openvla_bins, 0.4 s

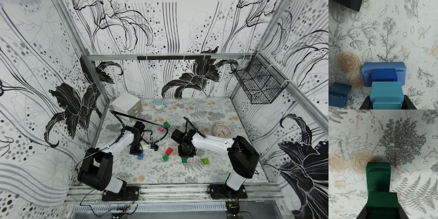R 138 295 853, 4 64 76, 100 -4 -2, 31. L -167 273 865, 3 65 76, 3 76 -65, 31. Camera 906, -1 -64 -77

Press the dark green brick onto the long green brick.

128 128 129 129 127 128 0 128 128 128 128 128 128 0
